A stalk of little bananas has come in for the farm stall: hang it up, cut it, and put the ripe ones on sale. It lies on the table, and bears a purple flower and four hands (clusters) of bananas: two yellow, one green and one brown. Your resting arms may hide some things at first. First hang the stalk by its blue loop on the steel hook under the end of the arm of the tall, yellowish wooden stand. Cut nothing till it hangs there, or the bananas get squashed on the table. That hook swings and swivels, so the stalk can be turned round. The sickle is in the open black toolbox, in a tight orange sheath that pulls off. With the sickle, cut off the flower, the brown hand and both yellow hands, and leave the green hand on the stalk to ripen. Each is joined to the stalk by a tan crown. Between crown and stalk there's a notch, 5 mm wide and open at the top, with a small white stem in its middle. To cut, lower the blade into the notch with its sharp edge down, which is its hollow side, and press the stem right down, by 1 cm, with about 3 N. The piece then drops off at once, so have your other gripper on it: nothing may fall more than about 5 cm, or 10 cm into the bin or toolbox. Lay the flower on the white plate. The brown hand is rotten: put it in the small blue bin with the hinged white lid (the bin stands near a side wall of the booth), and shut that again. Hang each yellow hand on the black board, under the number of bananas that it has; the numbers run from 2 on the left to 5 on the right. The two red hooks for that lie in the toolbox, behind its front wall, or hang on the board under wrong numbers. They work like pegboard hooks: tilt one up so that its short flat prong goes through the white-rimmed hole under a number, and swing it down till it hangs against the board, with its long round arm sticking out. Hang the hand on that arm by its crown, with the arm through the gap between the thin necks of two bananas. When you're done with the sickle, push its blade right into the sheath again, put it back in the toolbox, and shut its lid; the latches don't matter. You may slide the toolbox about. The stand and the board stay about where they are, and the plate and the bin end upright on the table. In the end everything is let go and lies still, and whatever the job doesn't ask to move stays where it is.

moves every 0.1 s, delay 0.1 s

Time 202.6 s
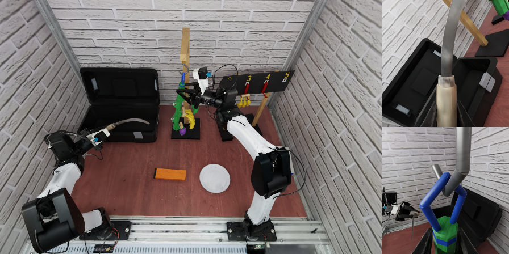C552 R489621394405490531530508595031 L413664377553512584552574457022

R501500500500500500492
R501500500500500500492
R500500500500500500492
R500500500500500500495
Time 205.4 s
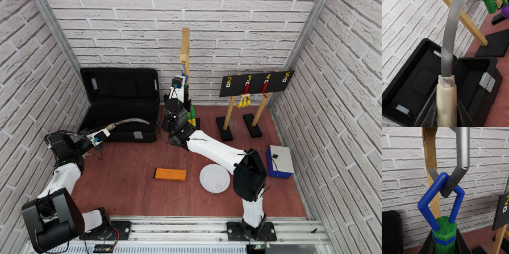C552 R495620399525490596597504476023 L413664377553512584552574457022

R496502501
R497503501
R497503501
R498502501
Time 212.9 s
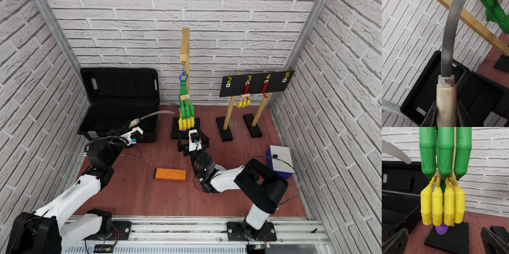C552 R501669378475490596597498525094 L440657378530498595554583484022

R490487520505495505500 L528489510505497500490
R488486521504495505500 L534486513505497499490
R488488521502496504500 L533481515506496498490
R490493518501496503500 L532480516507495497490
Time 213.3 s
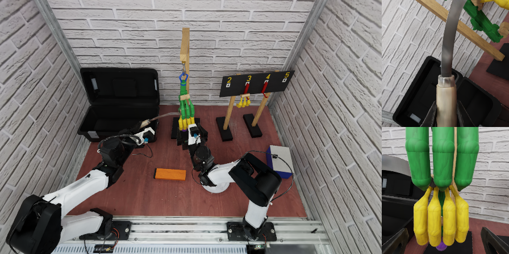C552 R499667385473485595596499527094 L451660381532501595551584482022

R491497514500496502500 L529481515507495497490
R493502509499497501500 L518482511506496497490
R495504504498497500500 L513483511506496497490
R496503501498497501500 L510483512506496497490
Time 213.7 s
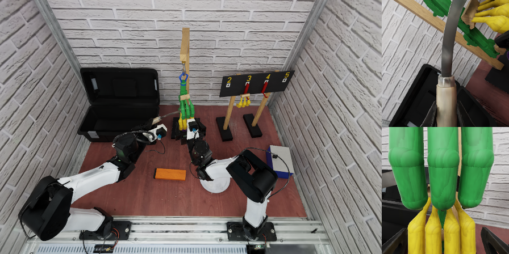C552 R497665390473484595596500528094 L461659385531501595551584483022

R497502500499497501500 L511484510506498497490
R498500500 L509488510505499497490
L507488509505499497490
L507488509505499497490
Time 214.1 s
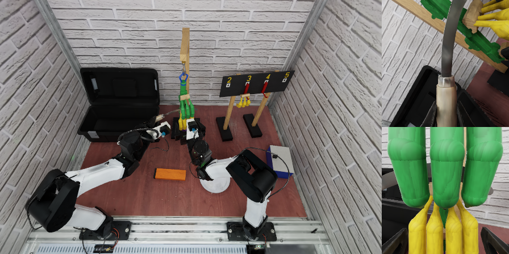C552 R496665390472485595596500529094 L464659388529500596551585485022

L506488507505499497490
L504489506505499497490
L503489507505500497490
L502490508504500497490
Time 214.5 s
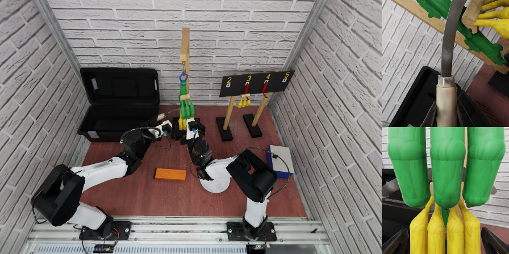C552 R496666390470485594595501530094 L465660391528499596551585486022

L501490508504500497490
L501489506504500497490
L501489504504500497490
L501489503504500497490
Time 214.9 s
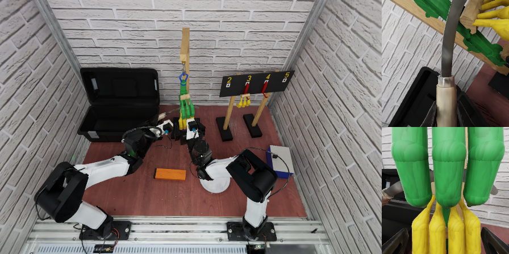C552 R496666390470485594595501530094 L466661392528499596551585486022

L501489502504500497490
L501489502504500497490
L500489502504500497490
L500490502503500498490
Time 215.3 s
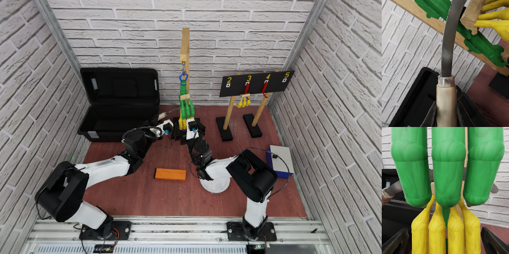C552 R496666390470485594595501530094 L466660392528498596552584487022

L500492501
L500495501
hold
hold
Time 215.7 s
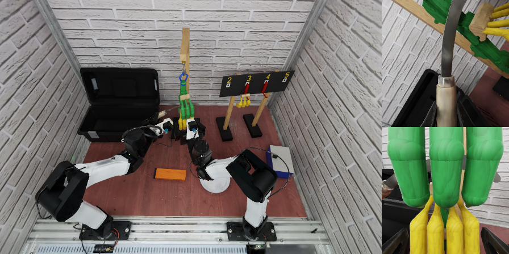C552 R496666390470485594595501530094 L467658393528495596553584489022

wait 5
R501500499 L498502501498500500490
R500500497 L496503503497500500490
R500500497 L495506504496500501490
R500500498 L496508503497500501490
R501500498 L498511501
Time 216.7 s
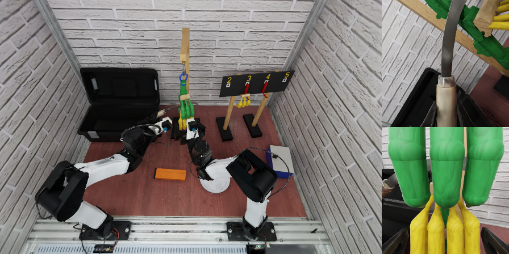C552 R496666390470485594595501530094 L465658394528496596553584488022

R501500498 L500513500
R501500498 L501513500
R501500498 L500515500
R501499499 L499515500
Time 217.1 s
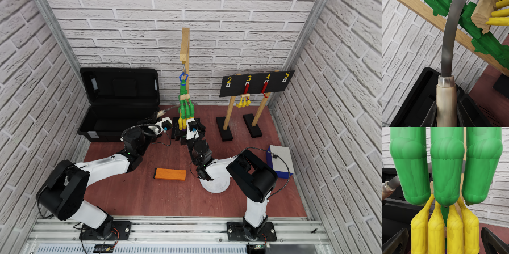C552 R496666390470485594595501530094 L465659394528497596553584488022

R501498499 L499514499
R501497499 L498514498
R501497499 L498513497
R501497500500500501495 L498513497
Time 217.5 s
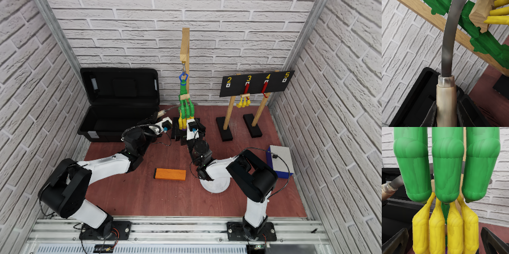C552 R496666390470485594595501530094 L465660395528496596553584488022

R500499500500500500495 L499513497
R500500500500500500492 L499513497
R500501501500500500492 L499512498
R500501501500500500492 L499507499
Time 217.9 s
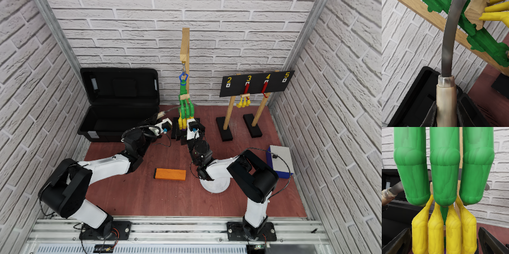C552 R496665389470485594595501530085 L465662394528497596553584487022

R500501500500500500492 L500503499
R499501500500500500492 L500501500
R499501500500500500492
R500501500500500500492
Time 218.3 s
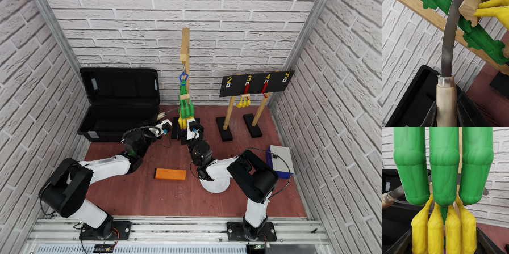C552 R496665389470485594595501530075 L465663394528497596553584487022

R500501500500500500495
R500501500500500500495
R500501500500500500506
hold
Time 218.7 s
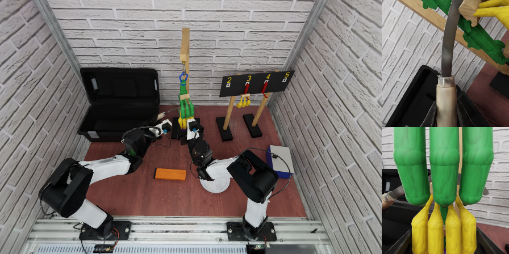C552 R496665389470485594595501530074 L465663394528497596553584487022

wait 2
L500505500
L500509500
L499521499496500503490
L499532498492500506490
L499545497488500511490
